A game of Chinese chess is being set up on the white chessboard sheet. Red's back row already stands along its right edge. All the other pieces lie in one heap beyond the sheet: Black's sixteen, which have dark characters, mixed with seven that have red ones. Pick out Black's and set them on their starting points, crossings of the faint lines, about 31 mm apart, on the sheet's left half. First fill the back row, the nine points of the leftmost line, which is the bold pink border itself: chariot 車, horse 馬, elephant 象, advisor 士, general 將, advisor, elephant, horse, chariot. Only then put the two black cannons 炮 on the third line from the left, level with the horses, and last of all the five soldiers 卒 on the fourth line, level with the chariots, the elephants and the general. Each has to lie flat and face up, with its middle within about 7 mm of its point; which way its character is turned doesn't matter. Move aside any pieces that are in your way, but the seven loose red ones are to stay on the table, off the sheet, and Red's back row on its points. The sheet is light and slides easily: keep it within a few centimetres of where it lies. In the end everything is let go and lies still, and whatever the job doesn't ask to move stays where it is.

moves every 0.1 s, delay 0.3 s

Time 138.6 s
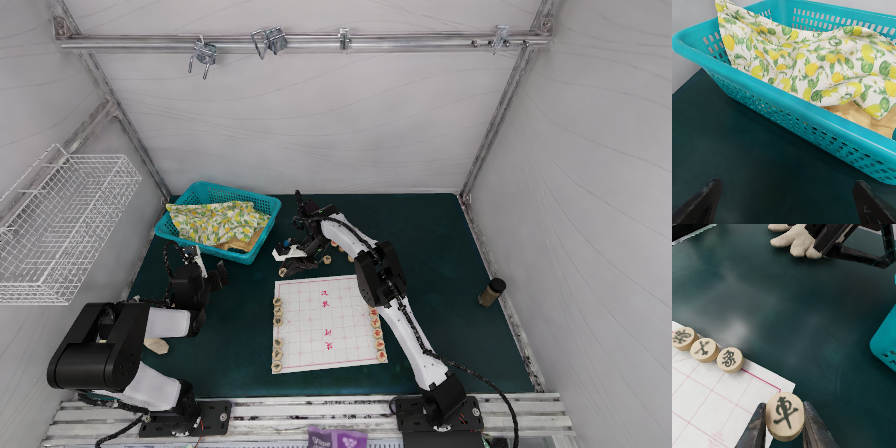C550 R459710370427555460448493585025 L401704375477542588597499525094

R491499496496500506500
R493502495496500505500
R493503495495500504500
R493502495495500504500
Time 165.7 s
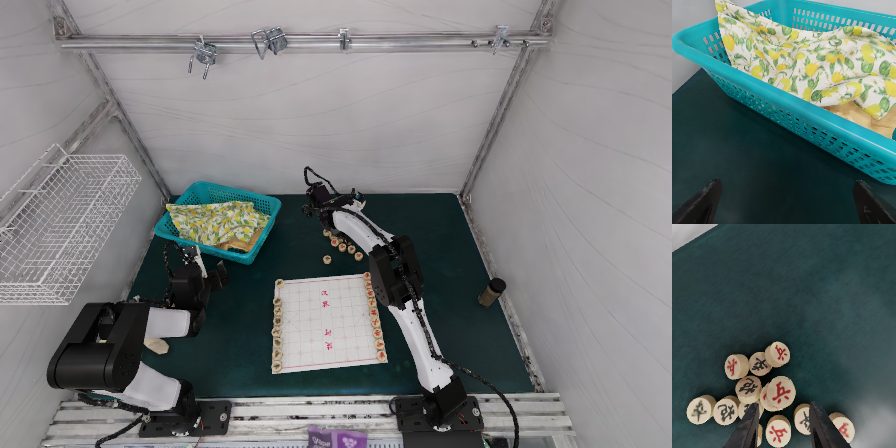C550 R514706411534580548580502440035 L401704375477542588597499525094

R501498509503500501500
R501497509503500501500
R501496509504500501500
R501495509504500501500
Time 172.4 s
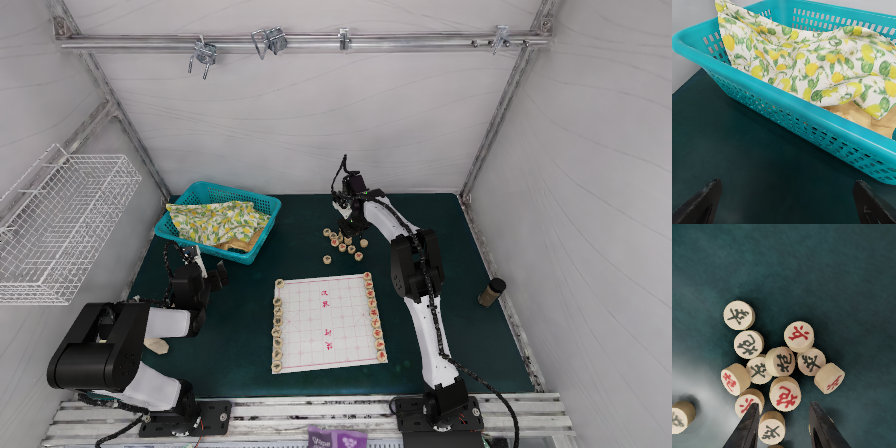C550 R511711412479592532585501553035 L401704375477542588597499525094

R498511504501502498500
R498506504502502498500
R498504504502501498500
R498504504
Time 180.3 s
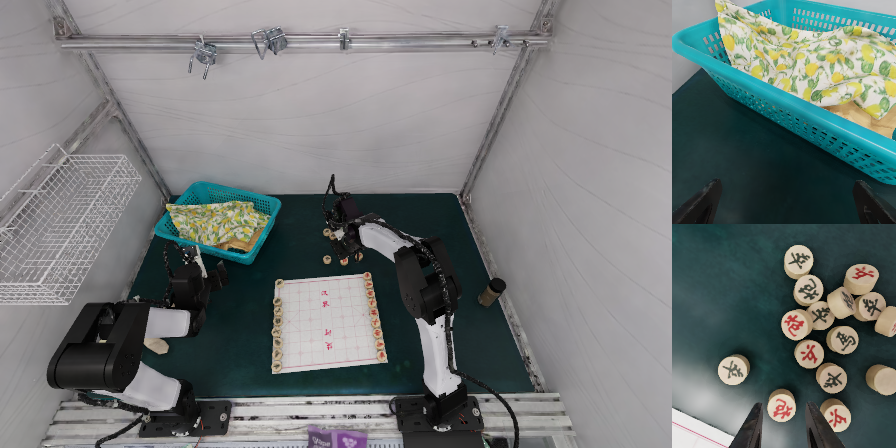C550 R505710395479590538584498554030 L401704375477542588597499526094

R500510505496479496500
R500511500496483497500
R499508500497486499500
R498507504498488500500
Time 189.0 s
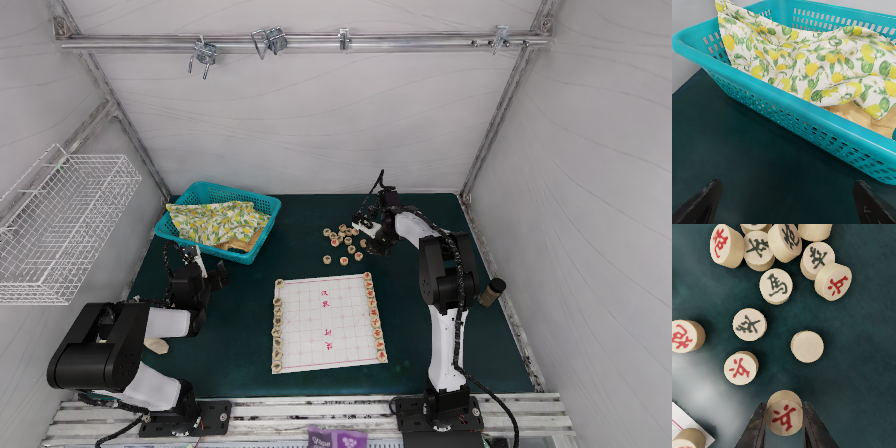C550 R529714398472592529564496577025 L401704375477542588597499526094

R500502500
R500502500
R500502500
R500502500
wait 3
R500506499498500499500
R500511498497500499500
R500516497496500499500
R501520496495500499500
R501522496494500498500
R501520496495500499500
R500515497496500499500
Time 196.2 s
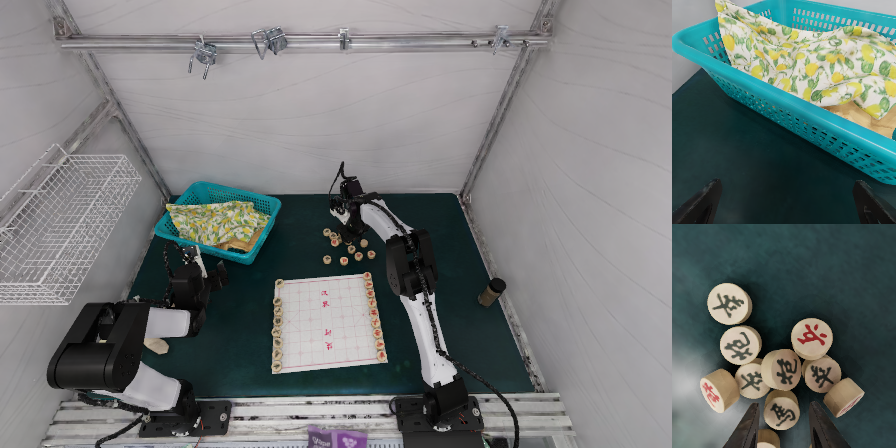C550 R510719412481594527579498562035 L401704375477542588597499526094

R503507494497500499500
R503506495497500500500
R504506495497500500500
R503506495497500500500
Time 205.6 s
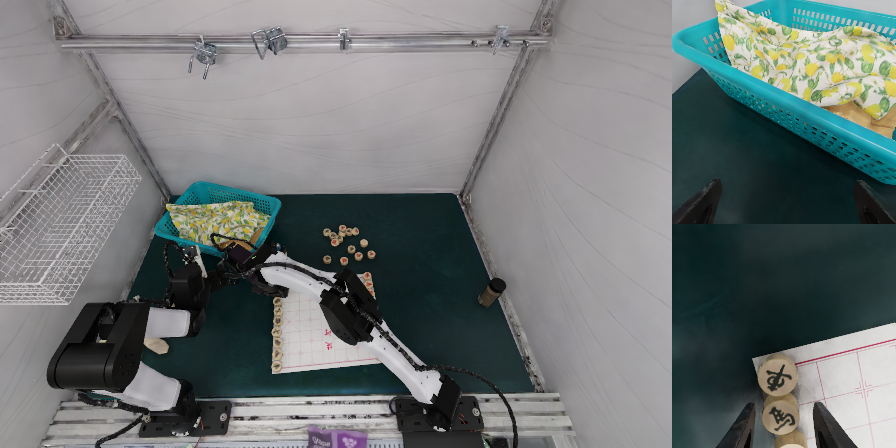C550 R457720363506595531599499484040 L401704375477542588597499526094

R495477502503500505500
R493463503504500507494
R492450505506500509494
R499444512509501508500
R505442519511503506500
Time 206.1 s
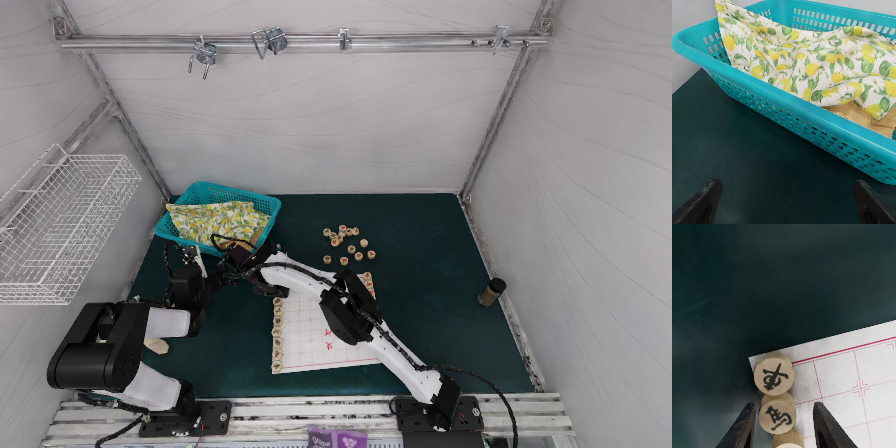C550 R458720363506595530599499484039 L401704375477542588597499526094

R517450529514505502500
R527460537517508498500
R530467537517508497500
R532470538519509496500
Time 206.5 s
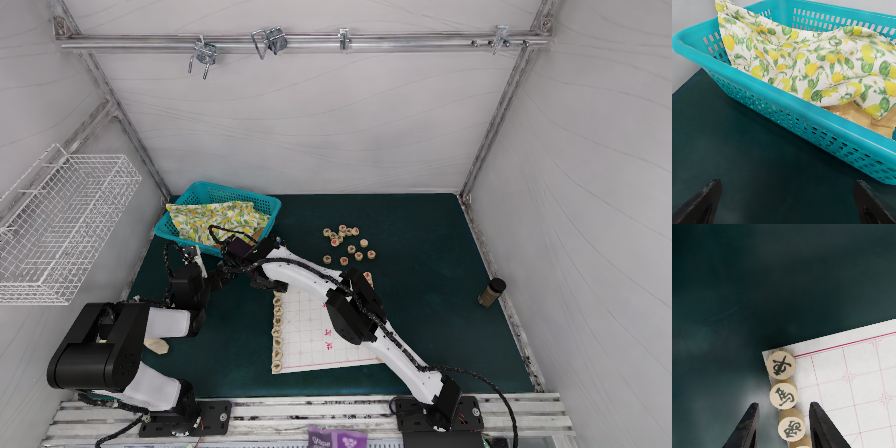C550 R457711365502594534598504483035 L401704375477542588597499526094

R530470541521508497500
R529470542522508497500
R529470544523509497500
R529470546524509498500
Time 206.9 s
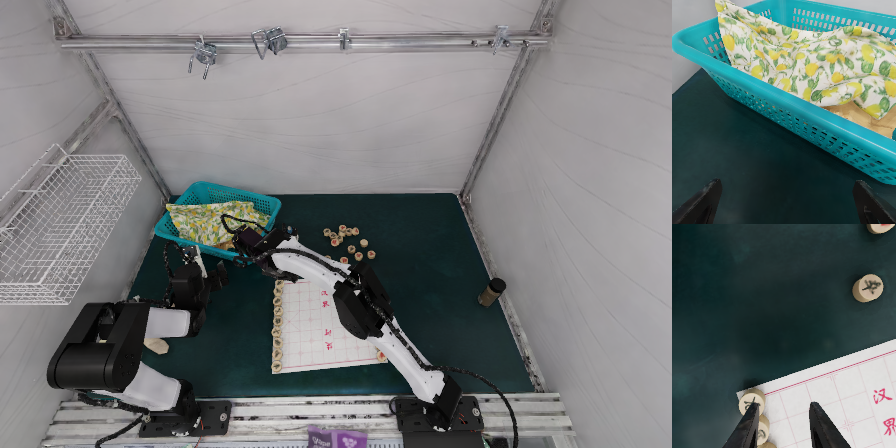C550 R467708374512590543597499476035 L401704375477542588597499526094

R529471544524509498500
R530472544524509497500
R529471545525509497500
R528471544525508498500
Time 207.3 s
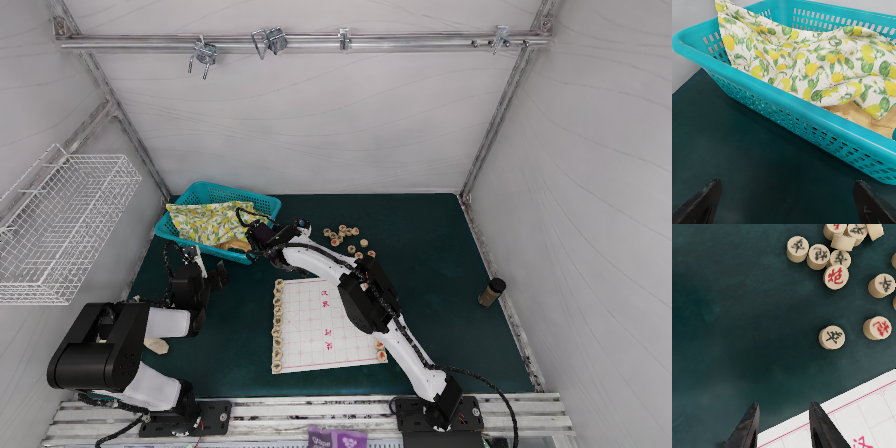C550 R477708384521582553595496468035 L401704375477542588597499526094

R530474543525509497500
R529474542525509498500
R525473540524509498500
R517473531521507499500
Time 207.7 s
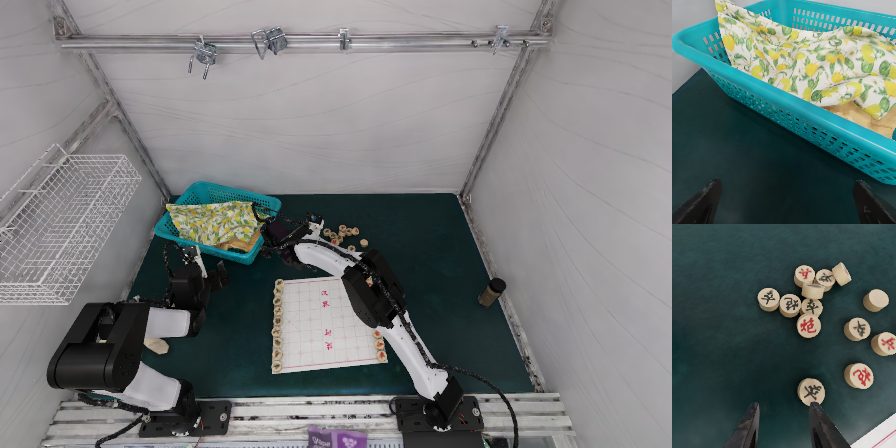C550 R489710396531571563592495460035 L401704375477542588597499526094

R513476526518505499500
R512484520515504499500
R513488518514504499500
R513488518513505499500
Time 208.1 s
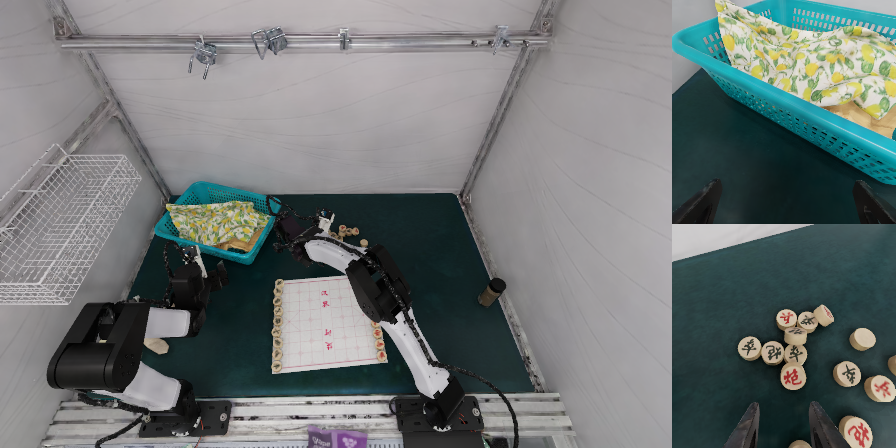C550 R495708404537562569589498455035 L401704375477542588597499526094

R509485516512504500500
R505487512510504500500
R504493508507503500500
R505497506506503499500
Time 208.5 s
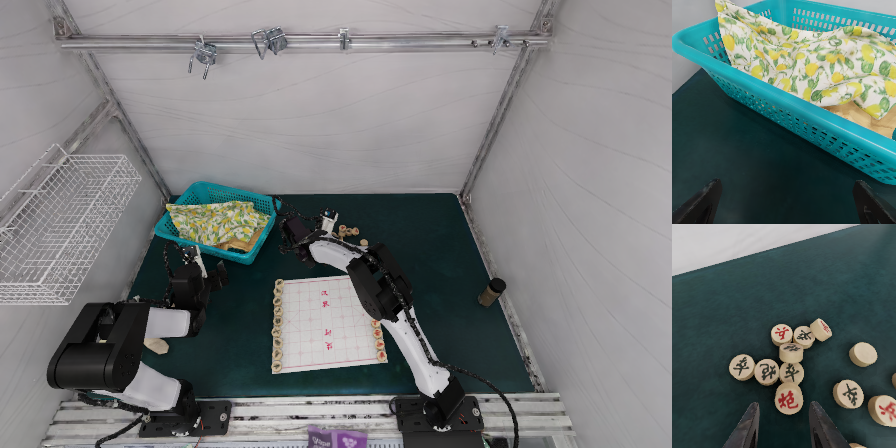C550 R499709407539557572588499453035 L401704375477542588597499526094

R505500506505503499500
R506504505505503498500
R506504505504503498500
R506502504504503498500
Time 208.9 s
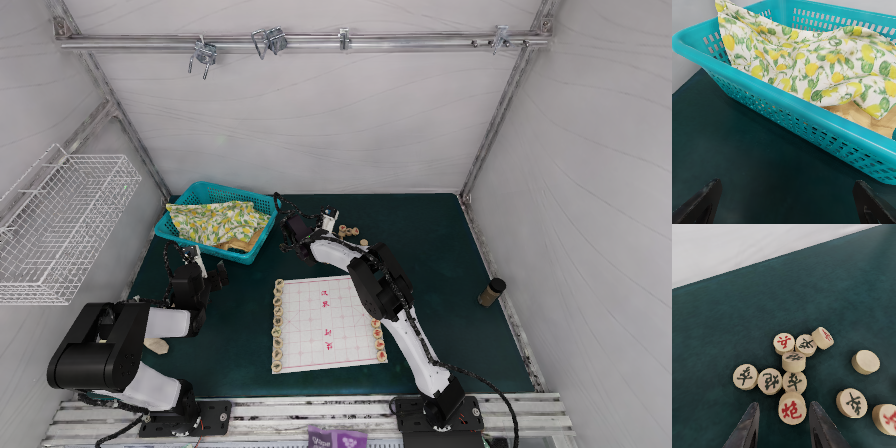C550 R499708408539556574588501453035 L401704375477542588597499526094

R506498504505503498500
R505496505505503499500
R505496505505503499500
R505496504505503499500
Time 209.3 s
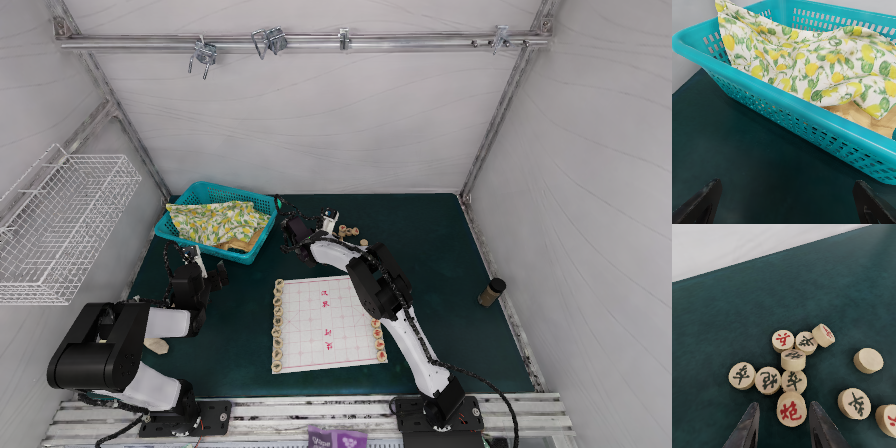C550 R499711409539556573588500453035 L401704375477542588597499526094

R504496504505502499500
R503498502503502499500
R501499501
R500498501
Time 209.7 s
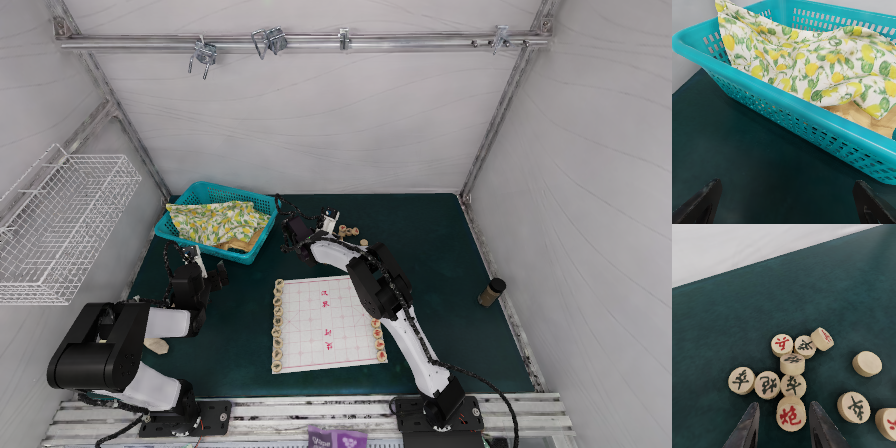C550 R500710409540554574588501452035 L401704375477542588597499526094

hold
R499498501
R499498501
R499498501
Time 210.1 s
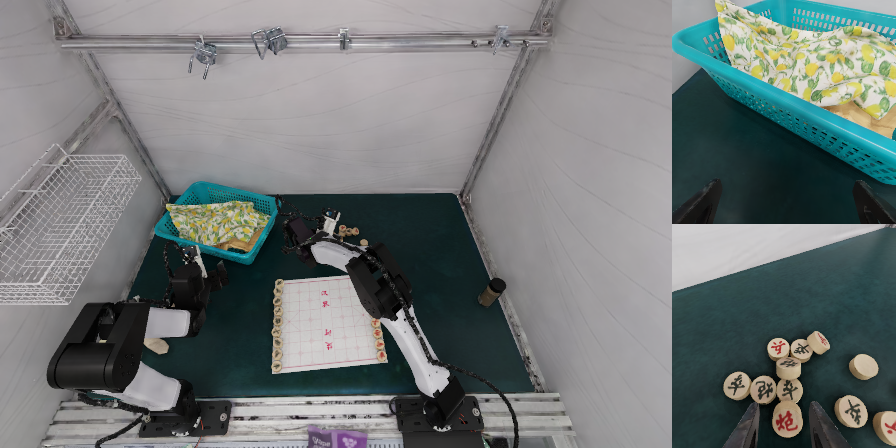C550 R501710409542552574587500451035 L401704375477542588597499526094

R498498501
R499498501
hold
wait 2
R501508499499500499500
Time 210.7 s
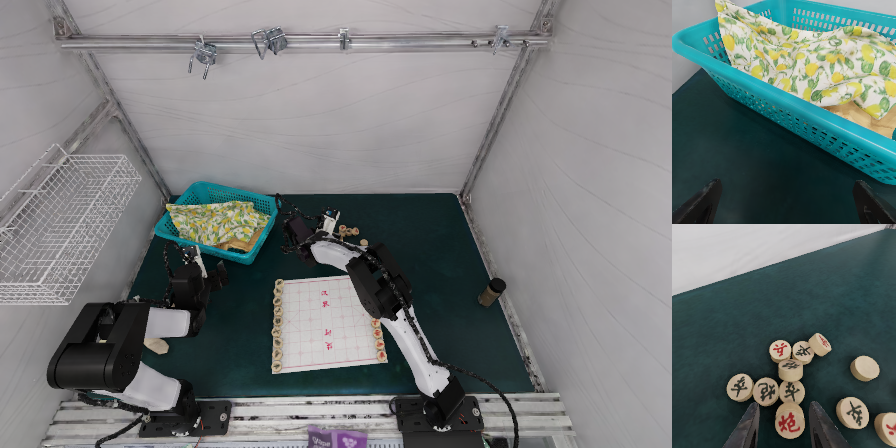C550 R500709410542552575587501451035 L401704375477542588597499526094

R501514498498500499500
R502518498497500498500
R502518498497500498500
R501514498
R501511498498500499500
R501510499
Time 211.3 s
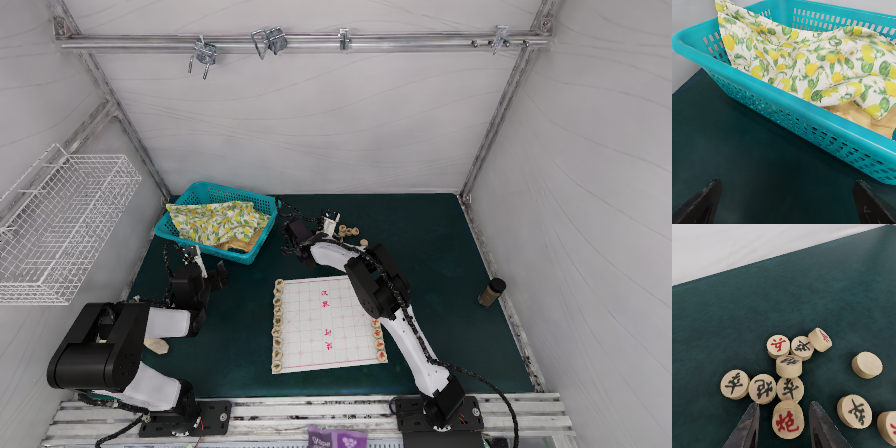C550 R501713409543552574587499450035 L401704375477542588597499526094

R500509499
R500509499499500500500
R500508499499499500500
R500505499
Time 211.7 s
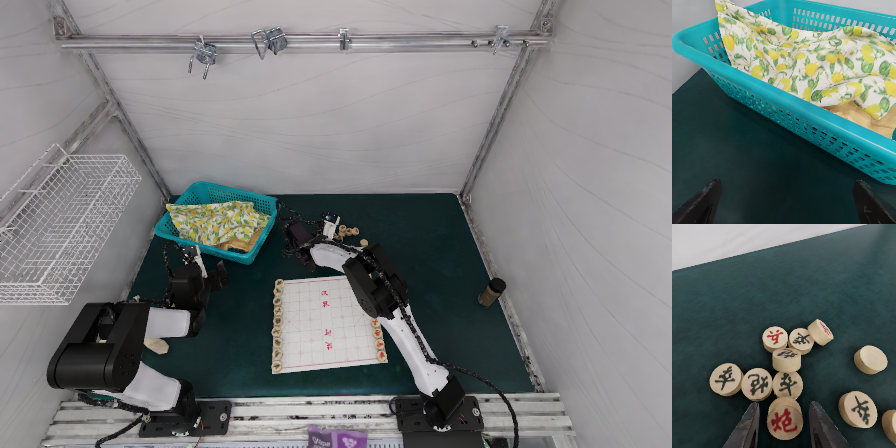C550 R501716409544553573587496450035 L401704375477542588597499526094

R500504499
R500505498
R501505498
R501505498
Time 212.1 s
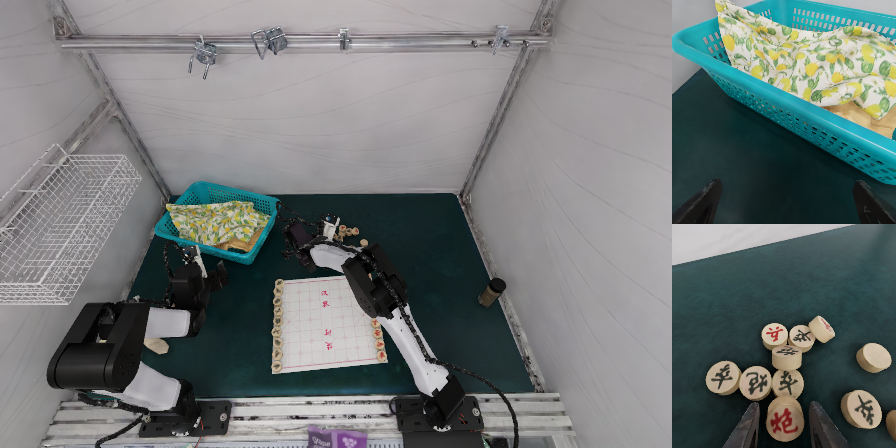C550 R501717409544553573587496450035 L401704375477542588597499526094

R501504498
R500502499
hold
hold
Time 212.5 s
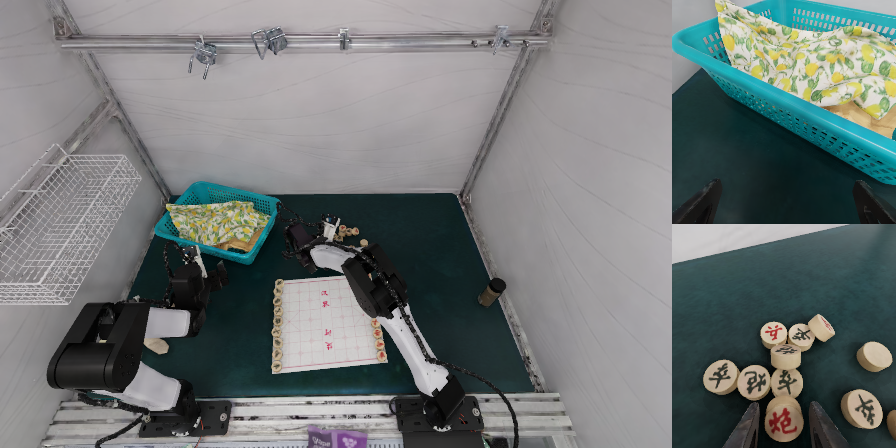C550 R501718409544553572587496450035 L401704375477542588597499526094

hold
R499500500499500500485
R499500499499500500485
R499500500500500500492
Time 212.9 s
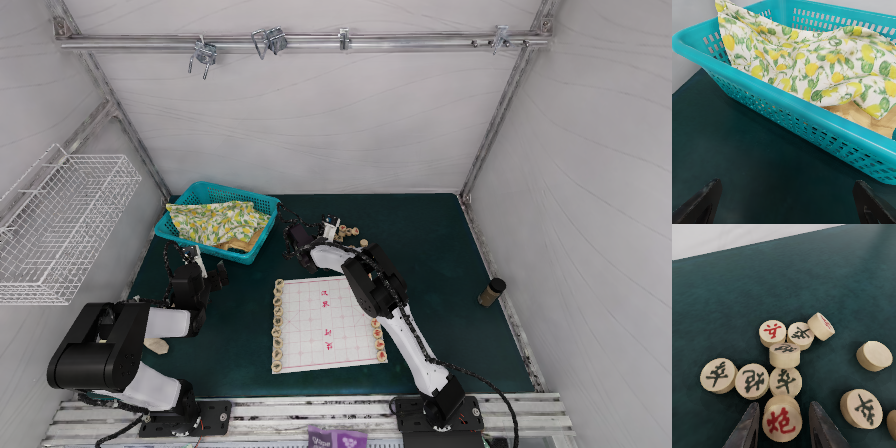C550 R502718409544553572587496451035 L401704375477542588597499526094

R499500500500500500495
R499499500500500500495
R499500500500500500495
R498490501501500501505
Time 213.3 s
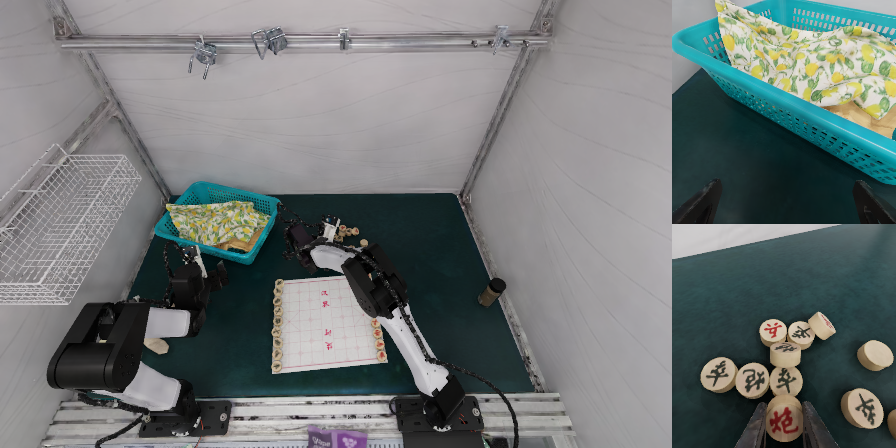C550 R501718409543554572587496451025 L401704375477542588597499526094

R497481503503500503500
R496467504505500505500
R495453506508500507500
R494448506508500507500
R494446506509500507500
R490459503502497507500
R487473500496494506500
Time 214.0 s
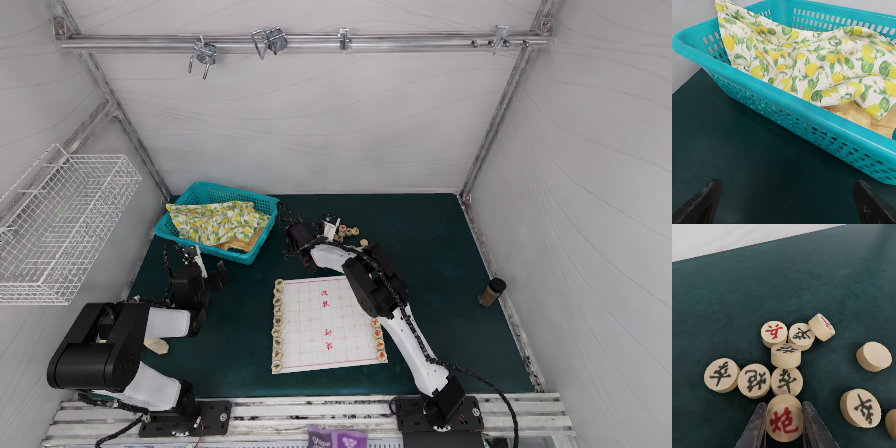C550 R501714409542553573587498451025 L401704375477542588597499526094

R485482498490489507500
R486486497486486507500
R488487496484485507500
R489484498483484508500
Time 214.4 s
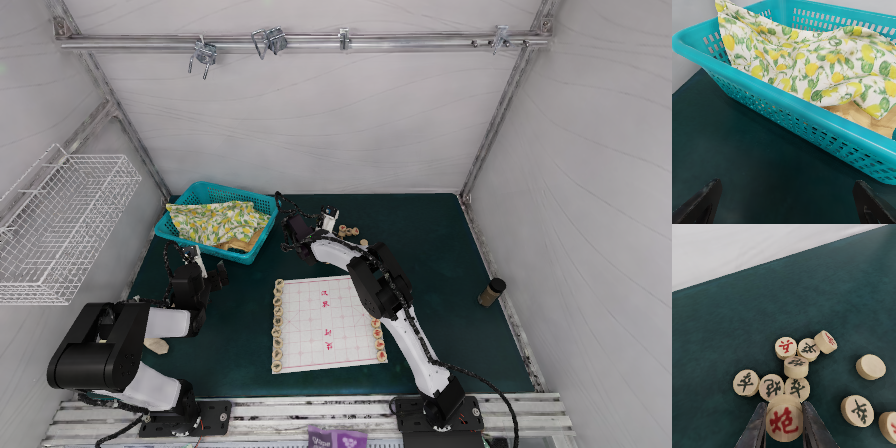C550 R498709410538556574589501454025 L401704375477542588597499526094

R488482498483483508500
R487483496482482508500
R487486495482482508500
R487491493481482508500
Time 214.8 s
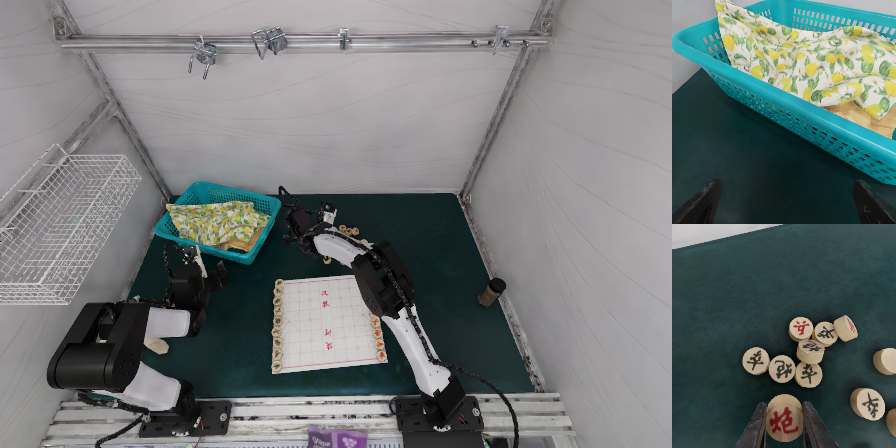C550 R496712409526571566594499465025 L401704375477542588597499526094

R487500491482483506500
R487510489483485504500
R489519487484487502500
R493521487487491501500
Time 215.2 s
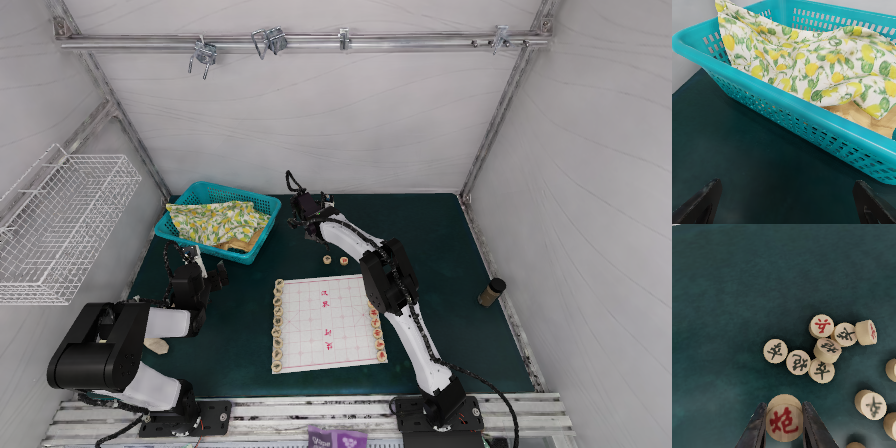C550 R493707410510582557598502480025 L401704375477542588597499526094

R496517490491494500500
R498512494495496500500
R498510498497498500500
R498508499
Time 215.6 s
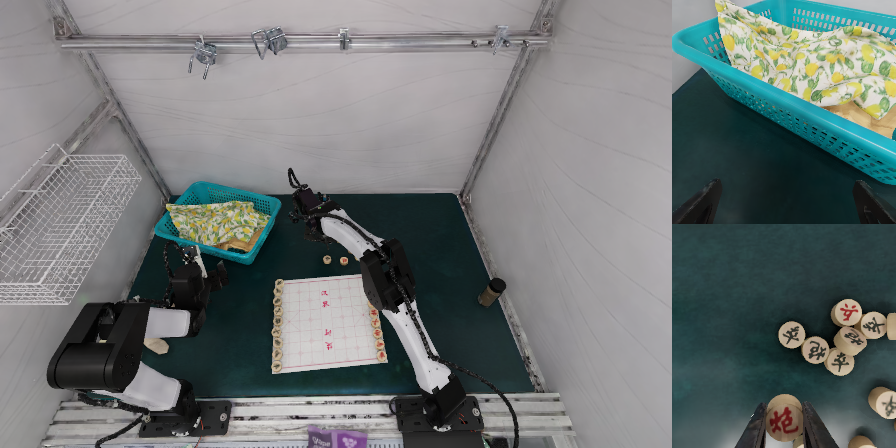C550 R490711407502589546599503490025 L401704375477542588597499526094

R499507499
R499504500
R499503500
R498502500
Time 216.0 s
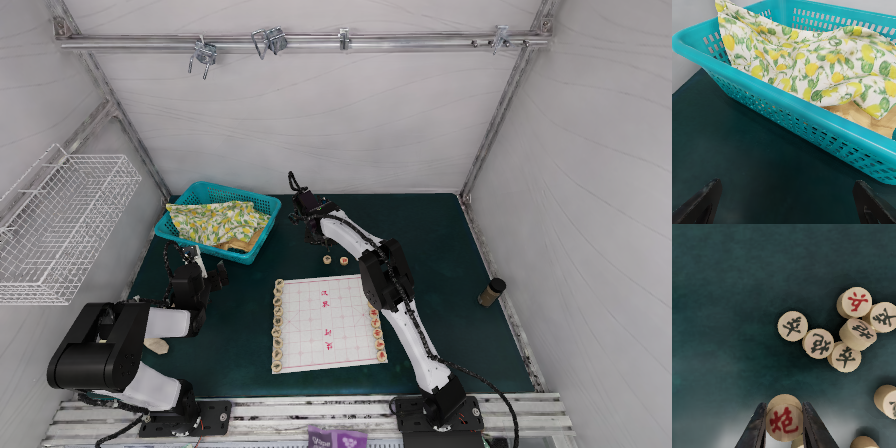C550 R490714406502590543600502491025 L401704375477542588597499526094

R499503500
R499502500
R499502500
R499502501
hold
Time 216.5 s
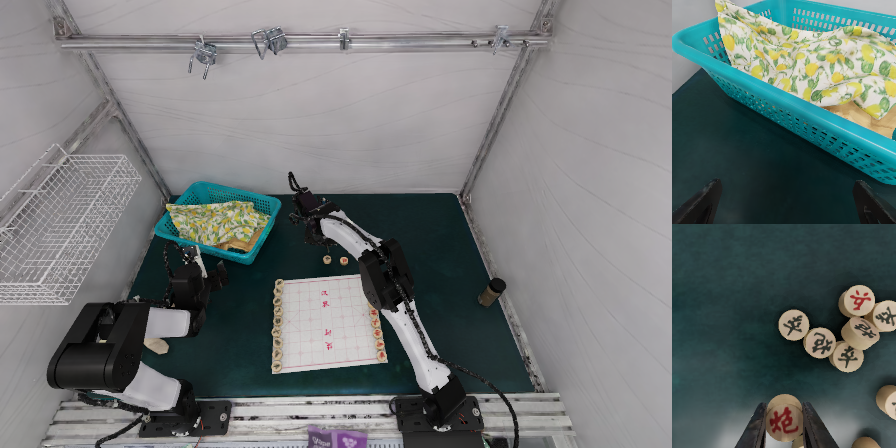C550 R490714406502590543600502492025 L401704375477542588597499526094

hold
R499498501
R499496502
R499496502
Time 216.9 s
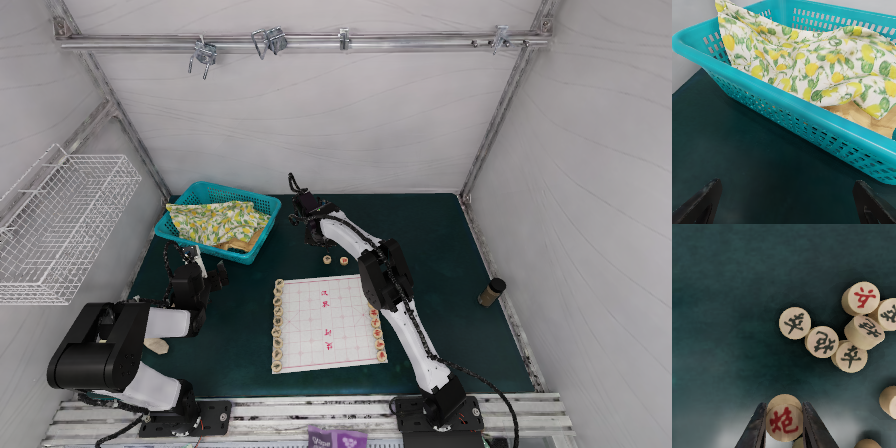C550 R490715406502591542600502492025 L401704375477542588597499526094

R500501501500500500500
R501507499499500499500
R502513498498500498500
R502518497497500498500
